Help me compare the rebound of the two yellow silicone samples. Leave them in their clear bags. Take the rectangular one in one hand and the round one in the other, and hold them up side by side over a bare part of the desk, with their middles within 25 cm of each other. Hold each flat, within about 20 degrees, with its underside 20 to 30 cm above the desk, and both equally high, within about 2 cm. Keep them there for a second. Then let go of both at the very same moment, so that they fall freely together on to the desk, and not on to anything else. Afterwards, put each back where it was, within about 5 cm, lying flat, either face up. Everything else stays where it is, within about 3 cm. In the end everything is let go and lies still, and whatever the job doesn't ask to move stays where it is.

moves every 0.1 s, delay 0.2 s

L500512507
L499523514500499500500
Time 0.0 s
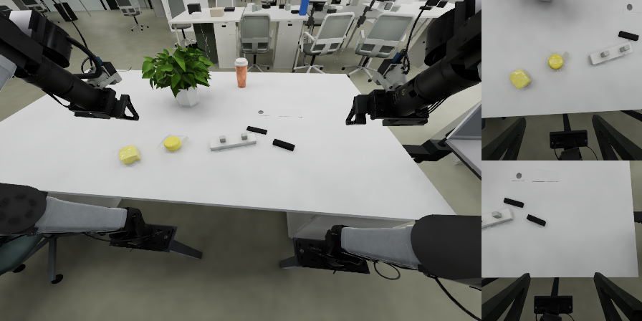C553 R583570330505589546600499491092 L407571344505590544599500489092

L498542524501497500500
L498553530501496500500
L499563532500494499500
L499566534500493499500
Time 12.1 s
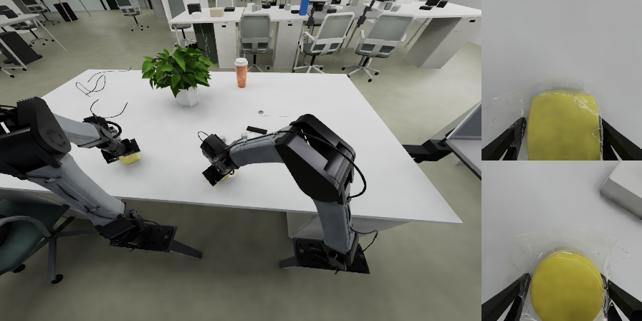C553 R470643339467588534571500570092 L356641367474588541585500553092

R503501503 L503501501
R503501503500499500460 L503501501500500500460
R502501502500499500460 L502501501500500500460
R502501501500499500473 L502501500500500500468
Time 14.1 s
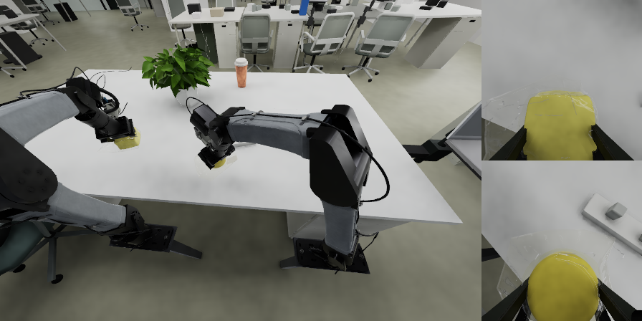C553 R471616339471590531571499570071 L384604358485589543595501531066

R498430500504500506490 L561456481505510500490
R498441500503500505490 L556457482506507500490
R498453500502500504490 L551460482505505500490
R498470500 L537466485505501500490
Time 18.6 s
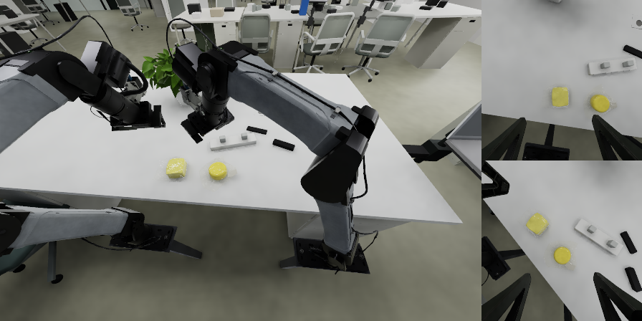C553 R470584340466587534571500571091 L422582346495587549600501509092

L500502500
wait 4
R514499499500502500500 L510510496499503500500
R528497498500504500500 L519520494499506500500
R554495495500508500500 L534535488499512500500
R572485494502512501500 L543541484501517500500
R583480492503516502500 L549546480501523500500
R585481492503519502500 L550548479501526500500
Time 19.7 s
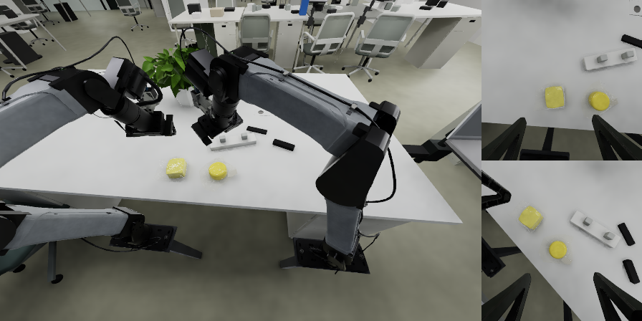C553 R480586339470589534574500567091 L430591346500588548600501498092

R586488492502521501500 L551550478500529500500
R586494493502521500500 L553551477499531500500
R583497493501519498500 L551549478499529500500
R580497491501517498500 L548550478497526502500
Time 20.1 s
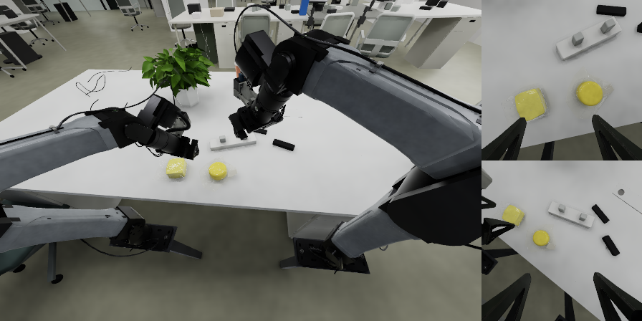C553 R511579337475587542588502548091 L450611340517586549594501466092

R564499492500511498500 L537542480497519502500
R549501492500506498500 L529532484497514502500
R525504493 L516517490498508501500
R511507493499497498500 L508507494499504500500
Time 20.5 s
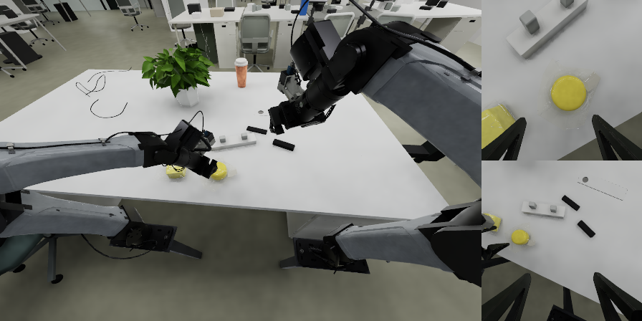C553 R535576336484586548595501530091 L464625335526587542584501446092

R503507493498496498500 L503502497
R503507493498497498500 L502500497
R503506494 L502500497
R503505495 L502500497
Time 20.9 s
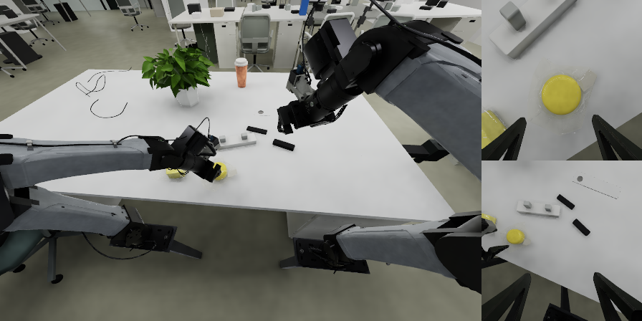C553 R537576335484587547595500531091 L466627334527587541583501444092

R502504495 L502500497
R502502497 L501500498
R501501498
hold
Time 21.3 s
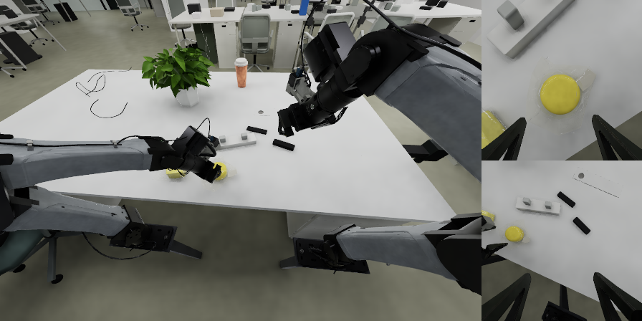C553 R537577334485587546595500532091 L466627333527587541582501443092

hold
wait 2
L504510507
L507522513
L508535515
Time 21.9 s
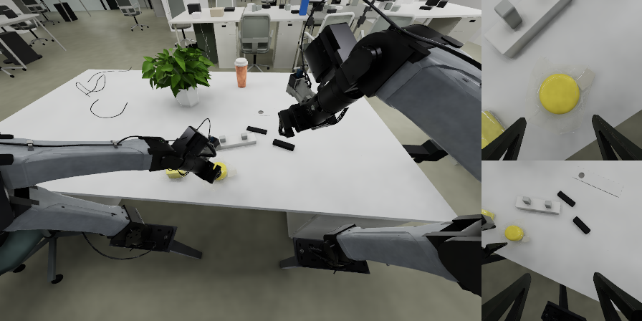C553 R538578334485588546595499532091 L467627334529586542582500443092

L505543513496500504500
L502536511497499503500
L500527510498499502500
L497516507
